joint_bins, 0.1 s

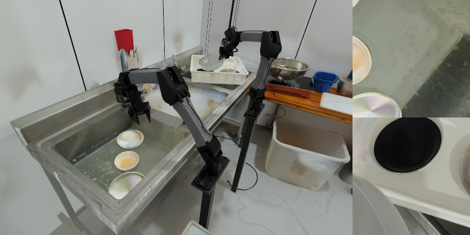R joints -30 85 79 -41 1 17, 361 -514 299, 58 -34 -74, -67 -72 -19, 12. L joints 0 130 118 -86 10 52, 407 285 157, -14 -17 -97, -76 -61 22, 55. Camera -193 848 707, 48 -68 -55, -82 -58 0

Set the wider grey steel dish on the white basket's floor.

125 131 132 128 128 128 20 130 129 128 129 126 134 154
